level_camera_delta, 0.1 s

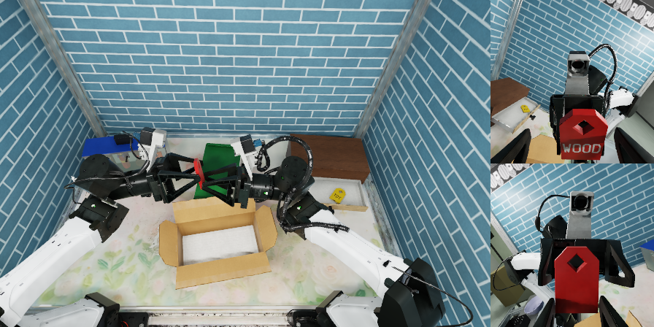R -72 484 349, -99 -14 0, -6 45 89, 39. L -99 467 365, 98 -15 15, 6 -48 -88, 80. Camera 875, 2 77 64, 100 -2 0

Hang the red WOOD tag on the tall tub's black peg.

R500500500500500500461 L500490499503499498501
